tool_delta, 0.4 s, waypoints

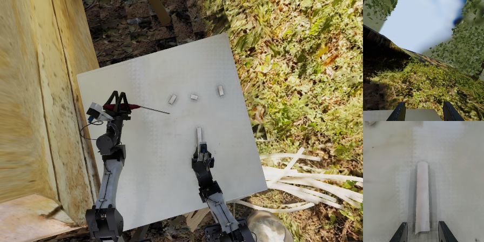R 95 1013 21, -2 63 78, 100 -1 4, 36. L -237 756 222, 18 -29 94, 79 -53 -31, 44. Camera 1056, 0 99 16, 100 0 0

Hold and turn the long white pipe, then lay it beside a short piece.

R499496544501502501501 L500500500500500500456
